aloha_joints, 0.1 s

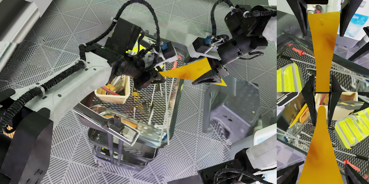R joints -8 98 79 -72 -41 -93, 314 -240 161, 6 66 -75, 100 -10 0, 78. L joints -43 123 97 -21 42 35, 323 -141 148, -9 -84 -54, -100 9 2, 28. Camera 49 76 639, 42 -24 -88, -27 -95 13
[-0.743, 2.145, 1.685, -0.366, 0.740, 0.610, 0.29, -0.134, 1.715, 1.372, -1.261, -0.724, -1.617, 0.83]

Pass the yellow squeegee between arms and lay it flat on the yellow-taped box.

[-0.743, 2.145, 1.685, -0.365, 0.739, 0.609, 0.00, -0.135, 1.715, 1.372, -1.262, -0.724, -1.618, 0.79]
